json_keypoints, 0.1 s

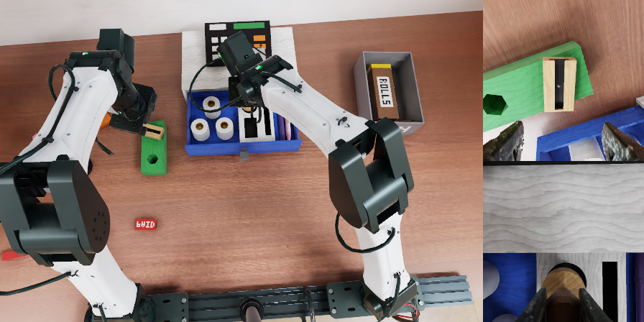R 481 -16 94, 44 1 -90, -2 -100 -2, 21. L 415 234 116, 12 -1 -99, 94 -31 12, 50. Camera 72 30 786, 32 -2 -95, -7 -100 0
{"right": {"points": [427.9, -17.0, 201.5, 481.7, 4.7, 94.5, 480.9, -35.9, 93.6]}, "left": {"points": [400.7, 235.0, 235.1, 447.9, 223.6, 120.0, 382.3, 245.2, 111.9]}}

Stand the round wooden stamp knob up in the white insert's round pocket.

{"right": {"points": [427.7, -17.1, 200.6, 481.9, -7.0, 93.6, 481.4, -27.0, 93.3]}, "left": {"points": [401.3, 235.4, 235.1, 449.1, 223.9, 120.0, 382.2, 245.9, 111.9]}}
